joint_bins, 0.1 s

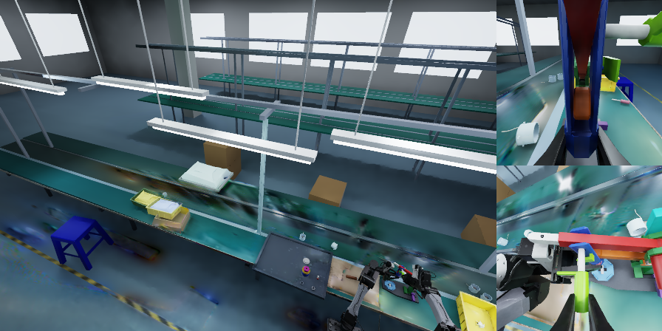R joints 1 67 60 -33 -11 19, 350 -153 247, 74 22 -63, -4 -93 -38, 14. L joints -23 139 81 74 70 -14, 423 -149 152, -6 -100 7, -100 6 0, 29. Camera -861 589 1754, 80 25 -54, 30 -95 0

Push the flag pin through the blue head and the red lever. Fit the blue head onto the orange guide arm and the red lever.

128 128 129 128 130 128 27 128 128 128 128 128 128 0
